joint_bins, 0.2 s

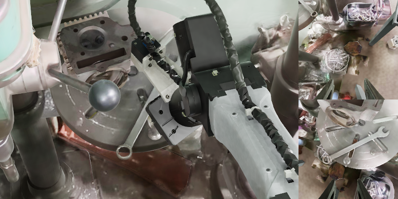R joints 13 90 64 -37 -13 -22, 354 -118 571, 38 31 -87, 62 -78 0, 35. L joints -15 37 28 -52 32 46, 135 109 560, 25 -62 -75, -93 -37 -1, 50. Camera -115 -89 1386, 52 0 -86, -2 -100 -1

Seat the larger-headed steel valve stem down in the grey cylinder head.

128 128 128 128 128 128 91 129 129 128 128 129 130 136
